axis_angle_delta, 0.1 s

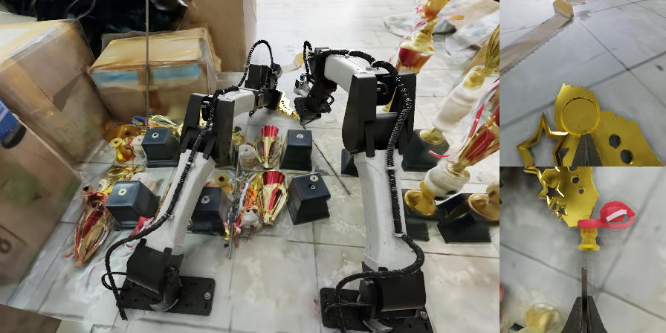R 535 -102 32, 21 21 -96, 37 -92 -12, 5. L 687 -6 21, 76 -40 -51, -47 -88 0, 0. Camera -83 3 550, 62 9 -78, 9 -100 -4

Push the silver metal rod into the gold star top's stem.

right position: 0.8 0.4 -0.8; rotation: 0.00 0.94 -0.34 1.1; gripper: 0.0
left position: -0.3 0.1 -1.6; rotation: 0.24 0.97 0.01 1.8
